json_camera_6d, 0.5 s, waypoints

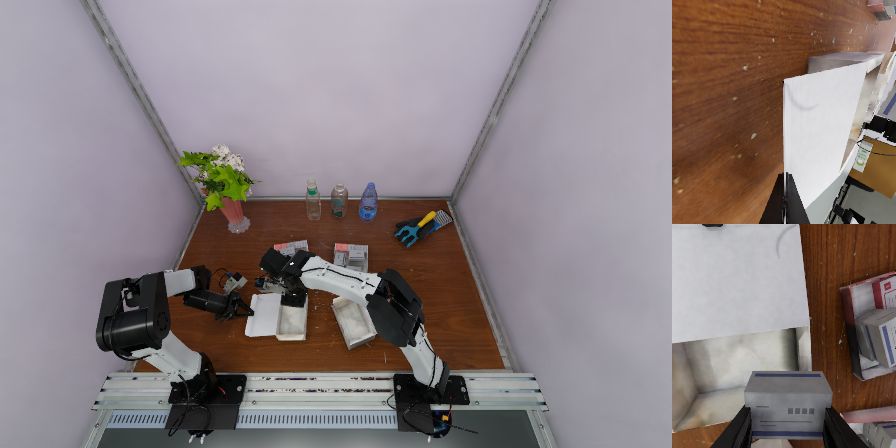R -131 226 839, -17 49 85, 10 -85 51, 48. L -276 285 855, 77 42 48, 64 -50 -58, 1. Camera 889, 0 -64 -77
{"right": {"position": [-0.131, 0.226, 0.839], "rotation": [-0.981, -0.172, -0.094, 0.101, -0.854, 0.511], "gripper": 0.048}, "left": {"position": [-0.276, 0.285, 0.855], "rotation": [0.007, -0.759, 0.651, 0.643, -0.495, -0.584], "gripper": 0.001}}

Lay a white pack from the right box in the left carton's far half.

{"right": {"position": [-0.149, 0.236, 0.836], "rotation": [-0.979, -0.098, -0.180, -0.010, -0.856, 0.517], "gripper": 0.028}, "left": {"position": [-0.276, 0.286, 0.855], "rotation": [0.007, -0.760, 0.650, 0.644, -0.493, -0.584], "gripper": 0.000}}
